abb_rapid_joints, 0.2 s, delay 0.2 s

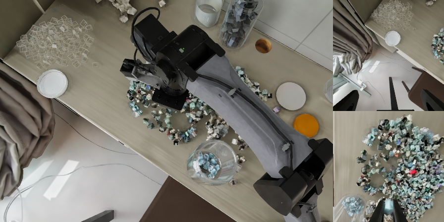R joints 40 130 133 -86 1 -29, 353 -13 142, 8 6 -99, 93 -37 6, 14. L joints 12 77 98 -83 8 10, 280 352 295, 46 -2 -89, 0 -100 2, 92. Camera 152 3 760, 25 0 -97, -4 -100 -1
T_ROB_R: MoveAbsJ [40.3,130.1,133.1,-86.1,0.8,-28.6], vmax, fine, tool0;
T_ROB_R: g_MoveTo 13.8;
T_ROB_L: MoveAbsJ [12.3,77.3,98.0,-83.4,7.5,10.2], vmax, fine, tool0;
T_ROB_L: g_MoveTo 92.0;

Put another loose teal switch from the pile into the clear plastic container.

T_ROB_R: MoveAbsJ [41.7,109.8,127.5,-89.3,-0.5,-18.4], vmax, fine, tool0;
T_ROB_R: g_MoveTo 11.3;
